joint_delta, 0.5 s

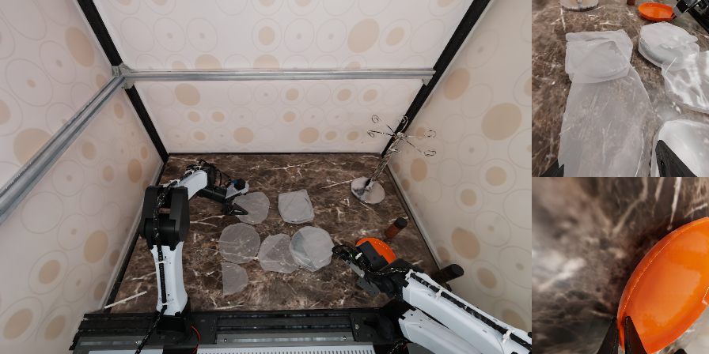R joints 28 52 19 -47 26 -24, 150 -304 17, 33 -30 -90, 69 -58 44, 4. L joints -4 127 92 -59 60 90, 390 129 81, -9 -86 -50, -100 7 6, 70. Camera -58 62 795, 64 -1 -77, -1 -100 1

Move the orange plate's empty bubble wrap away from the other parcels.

R478502499526493471496 L518365360513499523460
